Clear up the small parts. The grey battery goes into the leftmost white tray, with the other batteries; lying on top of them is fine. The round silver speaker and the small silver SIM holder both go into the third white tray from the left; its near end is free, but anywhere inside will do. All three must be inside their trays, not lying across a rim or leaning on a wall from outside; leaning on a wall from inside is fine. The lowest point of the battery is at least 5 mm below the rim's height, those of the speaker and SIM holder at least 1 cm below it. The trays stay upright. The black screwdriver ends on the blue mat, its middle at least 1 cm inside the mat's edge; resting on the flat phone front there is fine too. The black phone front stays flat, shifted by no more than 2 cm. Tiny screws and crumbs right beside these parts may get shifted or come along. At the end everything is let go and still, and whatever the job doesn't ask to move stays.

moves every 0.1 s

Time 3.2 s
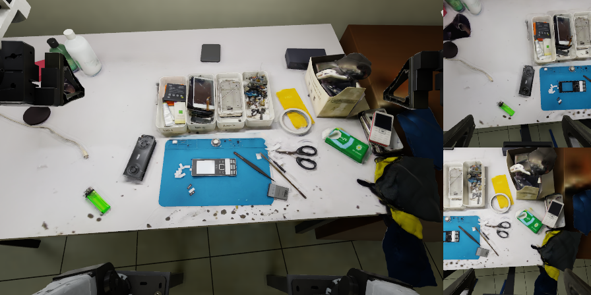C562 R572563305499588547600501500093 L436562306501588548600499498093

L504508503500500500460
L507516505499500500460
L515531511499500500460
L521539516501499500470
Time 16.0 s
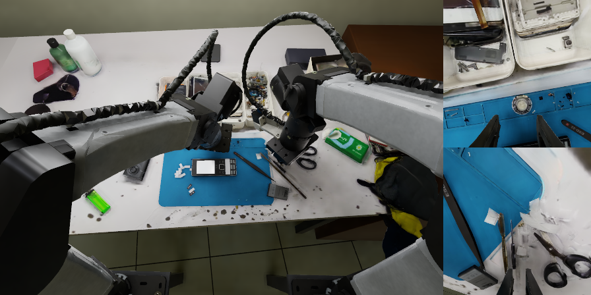C562 R538628308501600498577500564015 L494629324506591540599500485040

hold
L502503501
R499499501 L503505503
R499499502 L504506504
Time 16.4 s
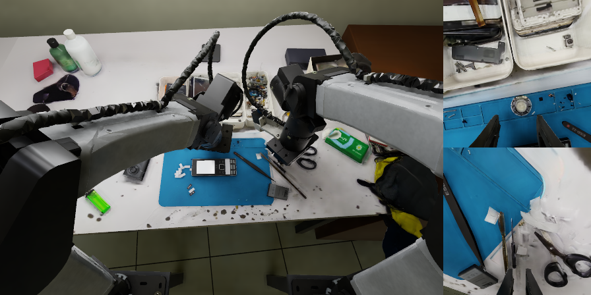C562 R538628308501600498577501564015 L494630324505592539599501485040

R499499502 L505506505
R500499502 L506505507
R500498502 L506504508503500499500
R500498502 L505505507503500499500
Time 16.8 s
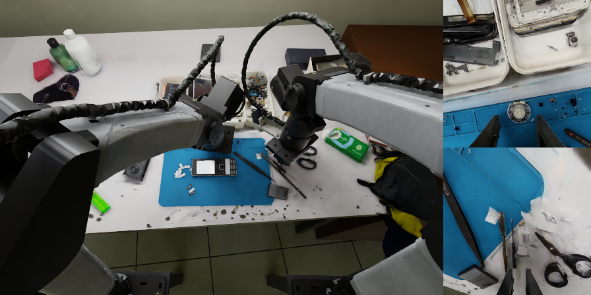C562 R538628308501600498577501564015 L495633324505592538599501485040

R499498502 L504505506503500499500
R499498502 L503505505503500498500
R499498502 L501507503502500499500
R499498502 L500509501500500500500
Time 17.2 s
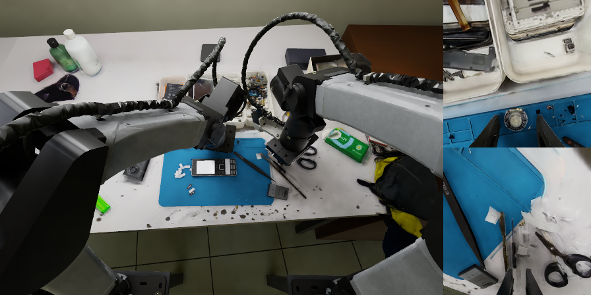C562 R538628308501600498577501564015 L496633326506591540599501485040

R500498502 L498511498
R500498502 L497512497
R500498502 L500500500
R500498502
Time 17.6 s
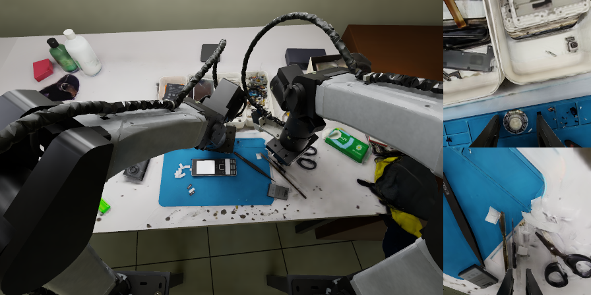C562 R538628308501600498577501564015 L496634326505592540599501485040

R500498502
R500498502
R500498502
R500498502
R498501503
R497503505502500501500
R497504505
R495506506
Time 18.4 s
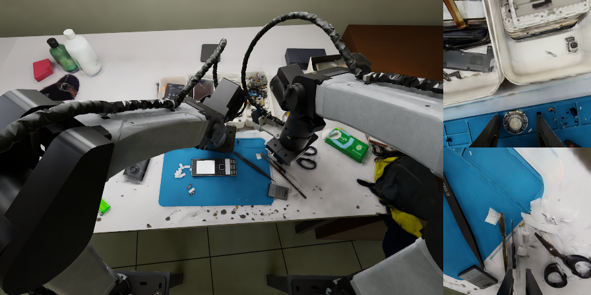C562 R538628308501600498576500564015 L496634326505592539599501485040

R495509506
R495509506501499501500
R494509506
R494509507
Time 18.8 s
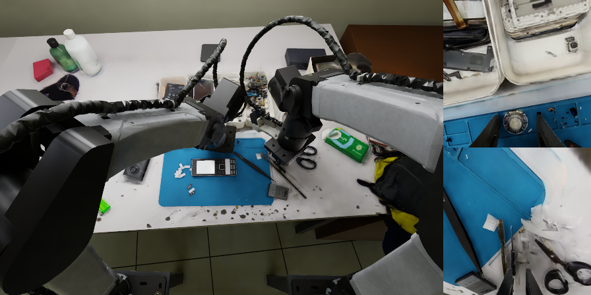C562 R537630309501600498576501565015 L496634326505592539599501485040

R494508506
R495509506
R496510505
R496510504
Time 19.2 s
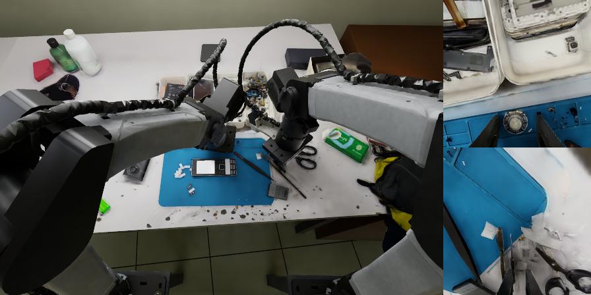C562 R536632310501600499576500565015 L496634326505592539599501485040

R497511501
R498513499499499500500
R499514496
R500515495497500499500
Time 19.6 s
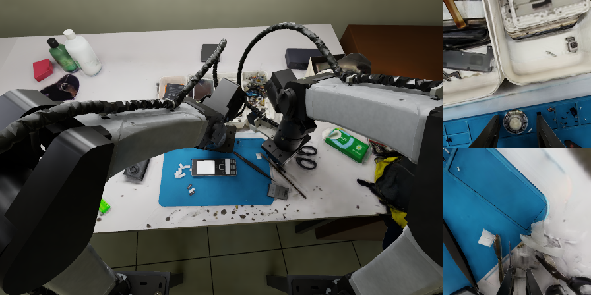C562 R536633311501600499576500565015 L496634326505592539599501485040

R500515494496500499500
R500516494496500499500
R500518493495500498500
R500500500500500500500
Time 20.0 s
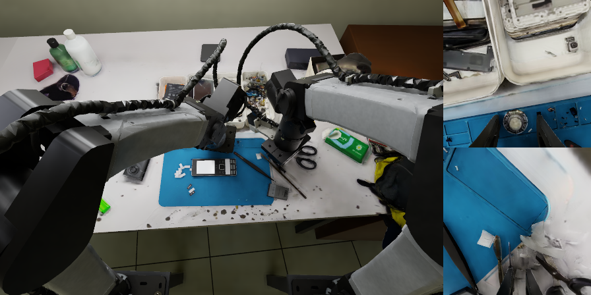C562 R536633311501600498576500565015 L496634326505592539599501485040

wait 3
R500497501502500501500
R499493502503500501500
R498493500504499501500
R497493497505499501500
R497493497505499501500
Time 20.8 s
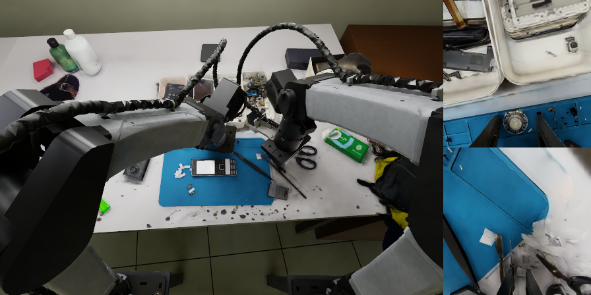C562 R536633310501600499575500566015 L496634326505592539599501485040

R497495498504499501500
R498496501504500501500
R498497501503500501500
R499497500
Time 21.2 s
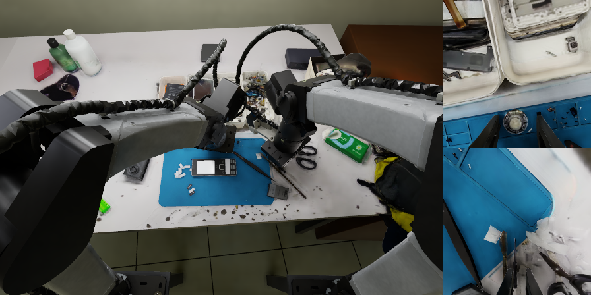C562 R535632310500600501575499566015 L496634326505592539599501485040

R498496500
R498496500
R498496501
R499496500
R499496501
R499496501
R499496501
R499496501
R499496501
R499497501
R499498500
hold
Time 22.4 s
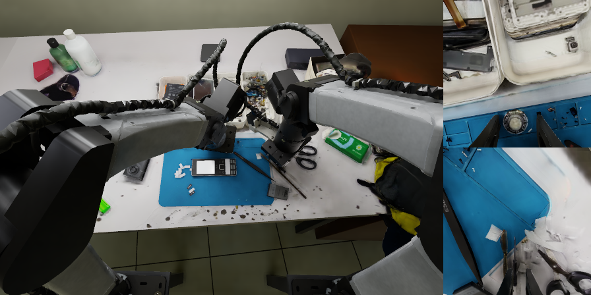C562 R535631310500600503575499566015 L496634326505592539599501485040

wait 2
R500503499499500500500
R500506498
R500507498498500499500
R501509497497500499500
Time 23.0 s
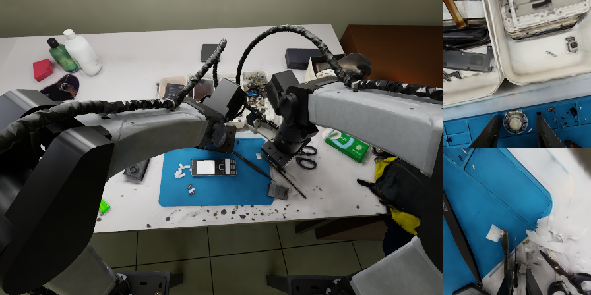C562 R535632310500600502575499567015 L496634326505592539599501485040

R501511497496500499500
R501512497495500499500
R502514496494500498500
R502517495494500498500
R502515496494500498500
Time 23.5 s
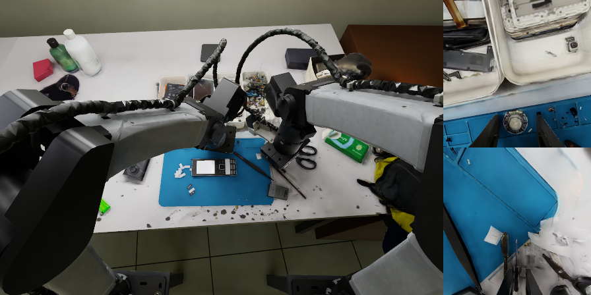C562 R535634309501600500575499567015 L496634326505592539599501485040

R502515495494500498500
R502516494494500498500
R502516494494500498500
R502518493493500498500
R503521492492500497500
R500500500500500500500
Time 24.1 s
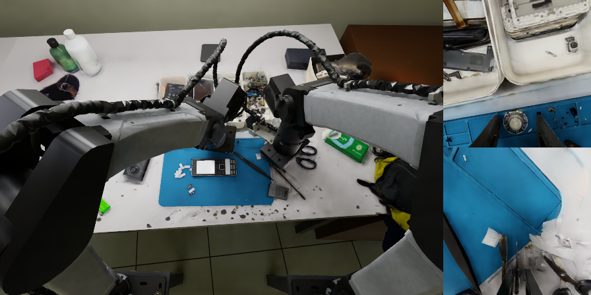C562 R536635309501600499574500567015 L496634326505592539599501485040

hold
hold
hold
hold
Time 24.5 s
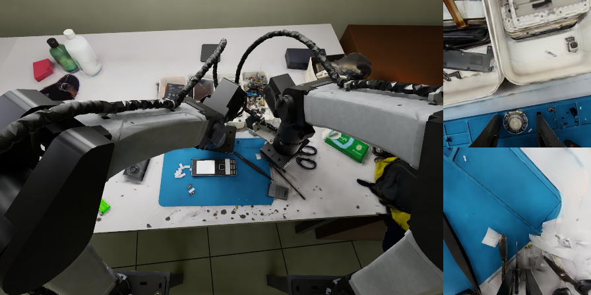C562 R536634309501600500574500567015 L496634326505592539599501485040

R500501500500500500485 L500500500500500500460
R500501500500500500485 L500500500500500500460
R500502499 L500500500500500500477
R500502499 L500500500500500500477
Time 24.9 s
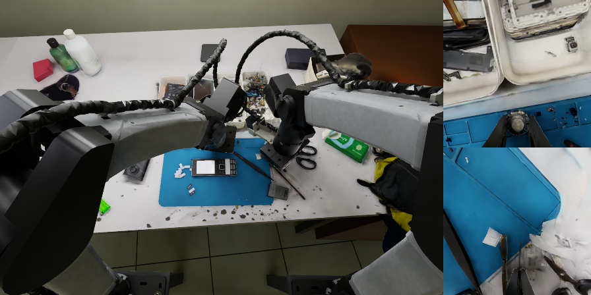C562 R535634309501600500574499567004 L496634326505592539599501485025

L500500500500500500477
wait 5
L500492500
L500484500
L503467509501499499490
L506451518502499498490
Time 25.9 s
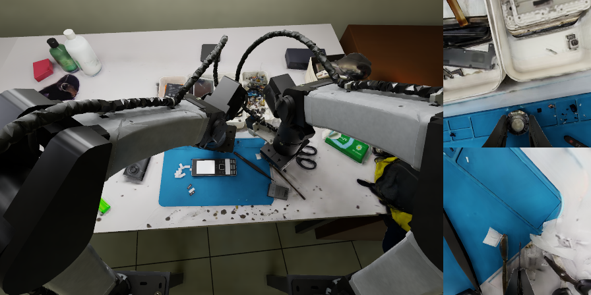C562 R535634309501600500574499567004 L497632326504592538599502485025

R500493500 L514446541506498496490
R500485499 L517451555507497496490
R491474491499495500497 L516472561505496497490
R482465484500490500497 L511493560503496499490
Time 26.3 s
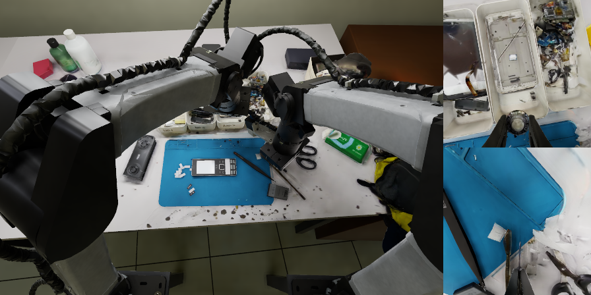C562 R534632308501600499573500568004 L506617344509588547599497487025

R471469473500483500497 L505509545499496501490
R465478465500479501497 L502515533498498501490
R466490462499478500497 L499519518497499502490
R469500461498479499497 L496521509496499502490
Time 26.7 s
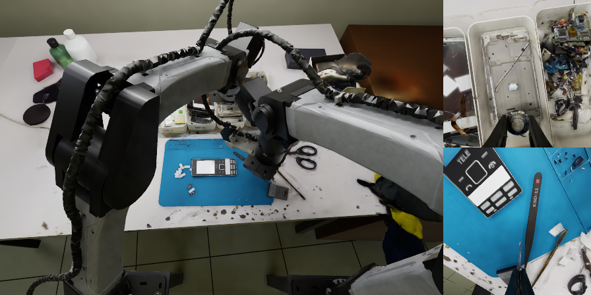C562 R522626298501600499556500583004 L507624354506589544599499490025

R476510470499483500497 L497520503496500502490
R485516481500488500497 L497517503496500502490
R494519493501495501497 L499507504
R497519501502498502497 L500499505
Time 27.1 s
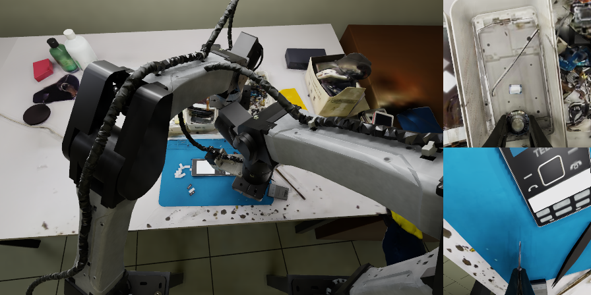C562 R517631291503600498546501589004 L506630353503591540600501490025

R497514503 L499498504500500500514
R498510502 L499498504500500500511
R498506502 L499498504500500500509
R499504500 L499498504
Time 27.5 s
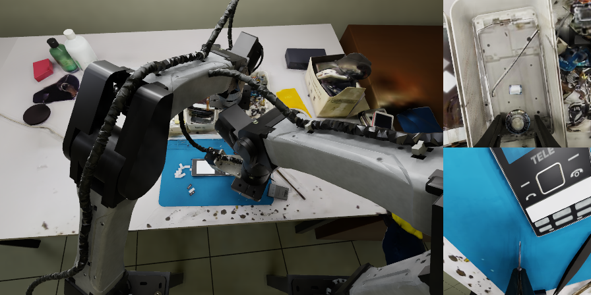C562 R517633292501600500545500589004 L506630353503591540600501490035

R500504499 L499498504
R501504498 L498498504
R501504498499499500514 L499498503
R501504498499499500514 L500498501
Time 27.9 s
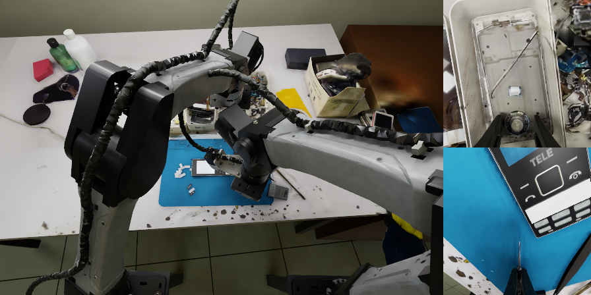C562 R516633292501600500545499589011 L506630354503591540600501490035

R501504498499499499511
R501504498 L500498501
R501504498 L500498501
R501504498 L500498501
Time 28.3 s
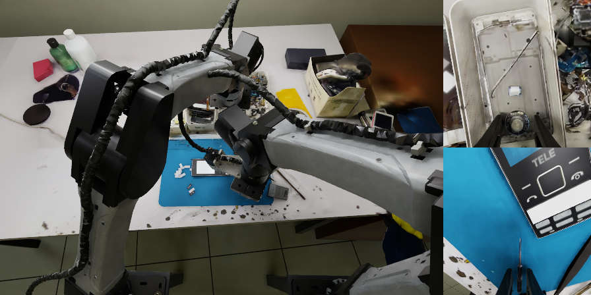C562 R516633292501600500545499589017 L506630354503592540600501490035

R502504498 L500488503502501498500
R502503499 L501477504505501497500
R501494499 L494459500508500496500
R501485499 L487440496510500494500
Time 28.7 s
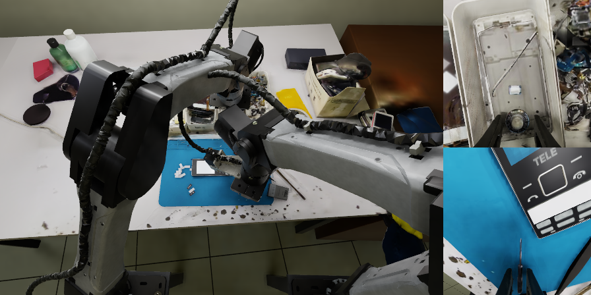C562 R517633291501600500545500589017 L506628353504591541599501490035

R515476496499496500530 L465437482508499495500
R527468495500492501530 L446444471505498496500
R543475491500487501516 L432461461501498498500
R556487487499484500500 L429474457498499499500
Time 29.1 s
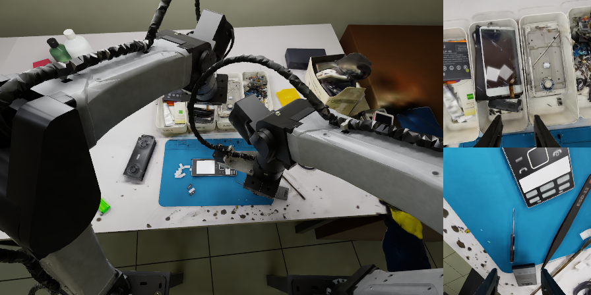C562 R524626291500600502539499592046 L488612345504589545600498494035

R548507485497485498500 L432479454496500500500
R534517489497487499500 L435479452496501500500
R515512496499491500500 L436478451496502500500
R505504502501494501500 L436479449496502500500
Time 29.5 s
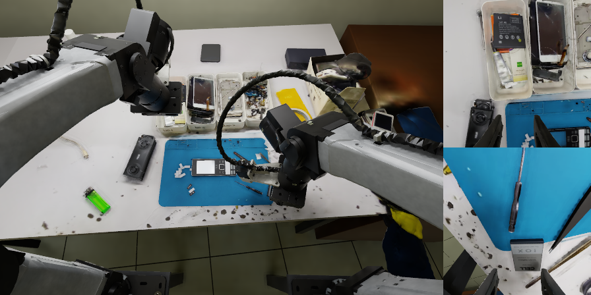C562 R535630287503600497530502595046 L465606331501591542600499499035

R501499505502497502500 L436481448495503500500
R501498504502498502500 L437483447494503500500
R501498503 L439485446493504500500
R501498502 L442487445493505500500
